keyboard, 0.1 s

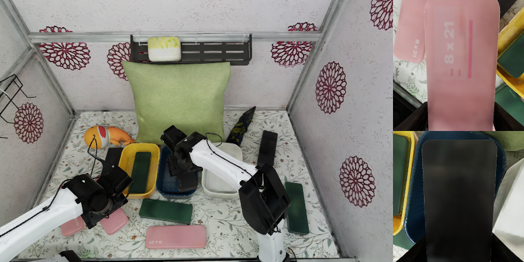R -48 749 440, -10 95 29, 97 3 24, 70. L -303 754 287, -22 95 24, 75 1 66, 76. Camera 878, 0 77 64, 100 0 0

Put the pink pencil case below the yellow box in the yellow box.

R> a4 w4 e1 x41 L> x41
